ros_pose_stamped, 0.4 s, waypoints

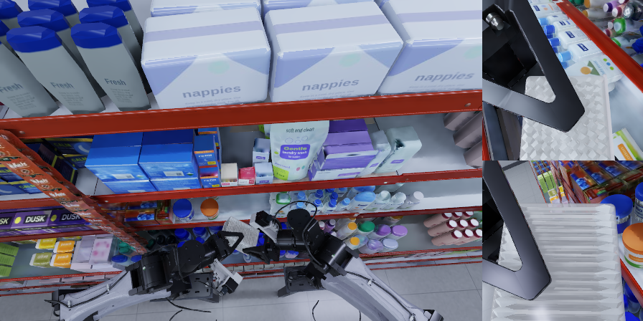R 97 -8 212, 16 90 -40, 92 -28 -26, 69. L 93 30 226, 41 -80 -44, -10 44 -89, 46. Camera -84 11 980, 51 -1 -86, -6 -100 -2
right_pose: {position: {x: 0.0970, y: -0.0081, z: 0.2122}, orientation: {x: -0.713, y: -0.438, z: -0.365, w: 0.407}}
right_gripper: {position: 0.0695}
left_pose: {position: {x: 0.0933, y: 0.0304, z: 0.2256}, orientation: {x: -0.150, y: 0.835, z: -0.507, w: 0.153}}
left_gripper: {position: 0.0463}

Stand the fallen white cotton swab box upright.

right_pose: {position: {x: 0.0973, y: -0.0074, z: 0.2131}, orientation: {x: -0.711, y: -0.439, z: -0.369, w: 0.408}}
right_gripper: {position: 0.0896}
left_pose: {position: {x: 0.0900, y: 0.0277, z: 0.2251}, orientation: {x: -0.147, y: 0.834, z: -0.513, w: 0.137}}
left_gripper: {position: 0.0421}
